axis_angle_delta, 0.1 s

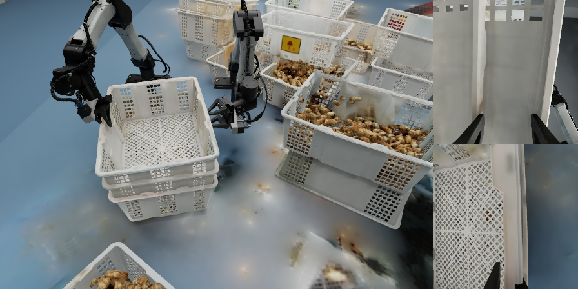R 457 -231 293, 34 38 -86, 23 -92 -32, 13. L 389 110 279, 54 -84 -7, 8 -3 100, 52. Camera 1200 188 911, -73 -4 -68, -6 100 0

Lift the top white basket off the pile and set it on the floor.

right position: 0.9 1.1 2.0; rotation: 0.62 -0.72 0.32 6.0; gripper: 0.0
left position: -0.1 0.1 0.0; rotation: 0.27 -0.96 -0.01 1.5; gripper: 7.1
